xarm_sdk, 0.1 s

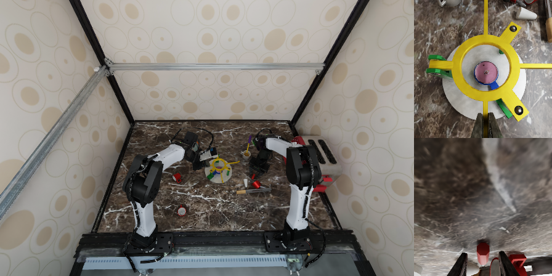R 318 -214 19, -29 18 -94, -54 -84 0, 35. L 348 45 83, 6 -64 -76, -99 -11 1, 5. Camera -120 66 885, 63 -2 -77, -2 -100 1
right.set_servo_cartesian([317.9, -214.1, 18.8, -180.0, 19.9, -32.7])
right.set_gripper_position(320)
left.set_servo_cartesian([348.1, 45.1, 83.3, 179.0, -40.3, -83.1])
left.set_gripper_position(43)

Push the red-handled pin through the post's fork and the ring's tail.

right.set_servo_cartesian([318.1, -214.1, 14.6, -179.9, 19.9, -32.6])
right.set_gripper_position(308)
left.set_servo_cartesian([348.1, 45.1, 83.4, 179.0, -40.3, -83.2])
left.set_gripper_position(0)
